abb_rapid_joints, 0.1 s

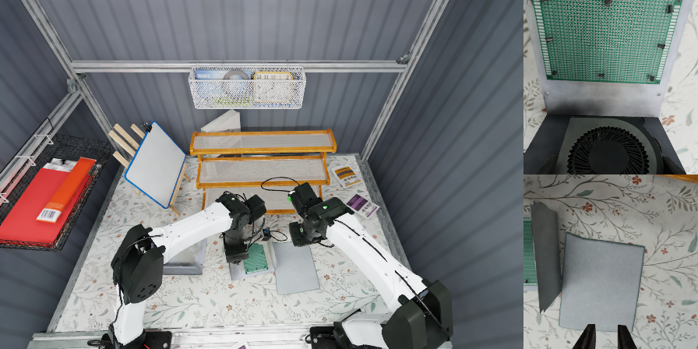R joints 27 79 68 -66 4 14, 255 -192 165, 24 4 -97, 20 -98 1, 17. L joints -49 117 97 -74 -1 29, 247 24 89, -4 6 -100, -97 -22 3, 69. Camera -79 -46 880, 63 -3 -77, -3 -100 1
T_ROB_R: MoveAbsJ [26.5,78.9,68.4,-65.8,4.3,14.0], vmax, fine, tool0;
T_ROB_R: g_MoveTo 16.9;
T_ROB_L: MoveAbsJ [-48.8,116.9,96.6,-73.8,-0.5,28.6], vmax, fine, tool0;
T_ROB_L: g_MoveTo 68.8;

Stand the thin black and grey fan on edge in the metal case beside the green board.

T_ROB_R: g_MoveTo 18.0;
T_ROB_L: MoveAbsJ [-49.3,118.6,94.0,-69.2,-1.8,27.2], vmax, fine, tool0;
T_ROB_L: g_MoveTo 63.1;
